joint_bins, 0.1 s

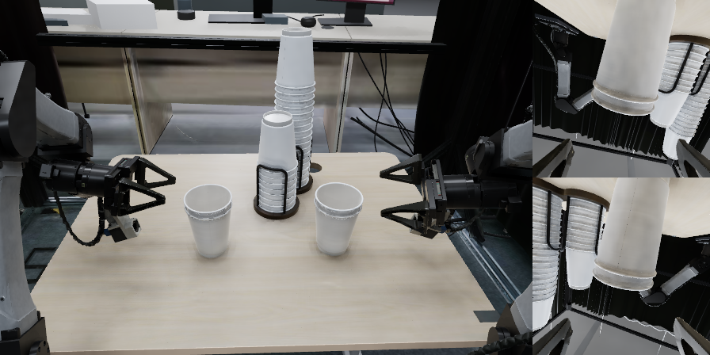R joints -14 93 49 -38 -79 87, 299 -213 147, 26 95 -19, -95 22 -20, 93. L joints 7 121 80 -92 77 -60, 324 185 143, -3 -99 -16, 97 1 -23, 92. Camera -235 23 533, 83 -3 -55, -3 -100 1

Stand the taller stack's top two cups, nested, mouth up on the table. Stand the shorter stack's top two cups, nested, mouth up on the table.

done
